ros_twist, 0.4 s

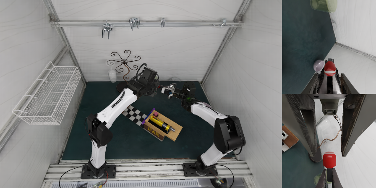R 435 -87 281, 55 83 -10, 56 -27 78, 9. L 411 -50 310, 62 -49 -61, 55 -28 78, 37. Camera -135 66 887, 64 -2 -76, -2 -100 1

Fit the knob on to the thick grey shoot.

right_twist: {linear: {x: 0.000, y: 0.000, z: 0.000}, angular: {x: 0.00, y: 0.00, z: 0.00}}
right_gripper: {position: 0.000}
left_twist: {linear: {x: 0.003, y: -0.003, z: -0.004}, angular: {x: 0.00, y: 0.00, z: 0.00}}
left_gripper: {position: 0.038}
